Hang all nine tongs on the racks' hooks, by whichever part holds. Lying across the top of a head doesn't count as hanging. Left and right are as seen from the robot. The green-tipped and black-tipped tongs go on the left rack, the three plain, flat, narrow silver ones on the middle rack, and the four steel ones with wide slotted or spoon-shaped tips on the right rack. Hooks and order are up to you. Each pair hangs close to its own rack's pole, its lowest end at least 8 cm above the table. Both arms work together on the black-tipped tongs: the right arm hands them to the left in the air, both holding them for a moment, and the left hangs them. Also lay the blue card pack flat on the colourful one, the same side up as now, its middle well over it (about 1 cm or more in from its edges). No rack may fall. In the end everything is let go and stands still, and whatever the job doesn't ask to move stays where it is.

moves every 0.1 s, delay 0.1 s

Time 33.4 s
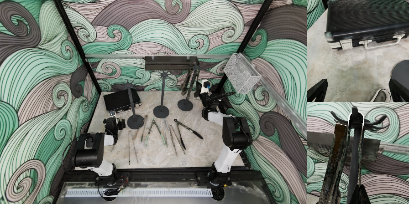C549 R579642422476474593597487521002 L430705379483551584598501519094

R499502492498527499499
R500502492498527499499
R499502492498528499499
R498502494498527499499
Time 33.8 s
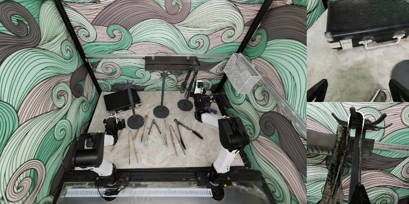C549 R576642420501474596599488495002 L430705379483551584598501519094

R498501497498527499499
R499502499499528499499
R501503500499528499499
R504503498499520499499
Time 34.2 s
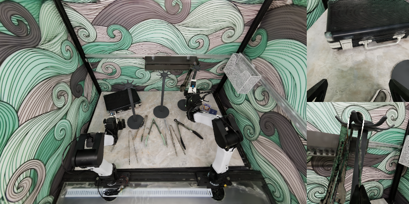C549 R573641419526475593595487470002 L430705379483551584598501519094

R504503498499519499499
R503503499499519499499
R499501500500516499499
R497501499500517499499
